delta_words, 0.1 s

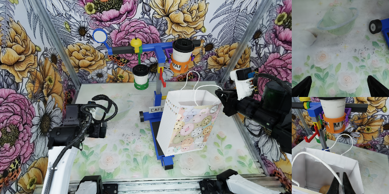R 269 404 357, -40 35 85, 91 2 42, 7. L -234 624 336, 6 82 57, 99 0 -11, 94. Camera 860, 0 77 64, 100 0 0

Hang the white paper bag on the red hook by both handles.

R left 12 up 7 near 26 tipaway 1 ccw 5 tipright 1 close 6 L right 0 tipaway 0 open 1
